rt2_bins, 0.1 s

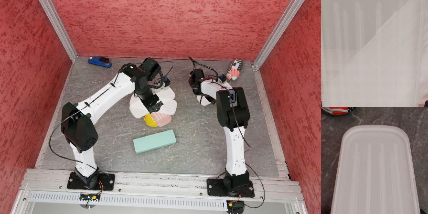R 496 -289 14, 39 -65 -66, -85 -52 2, 76. L 320 54 172, 15 -22 -96, -81 -58 1, 94. Camera -139 2 916, 51 1 -86, 4 -100 1

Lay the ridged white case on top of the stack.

0 128 128 128 128 128 128 88 128 128 129 128 128 128 0
